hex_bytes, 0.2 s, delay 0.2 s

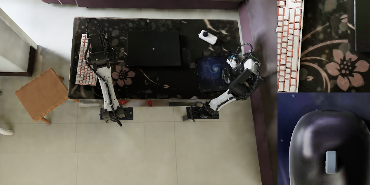R 669 1271 399, -2 100 -3, 98 2 18, 94. L -132 987 425, 0 87 48, 100 0 0, 94. Camera 1299, 4 98 22, 100 -4 0

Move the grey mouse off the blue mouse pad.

7FD7F88057F880A802000800800800800800800000
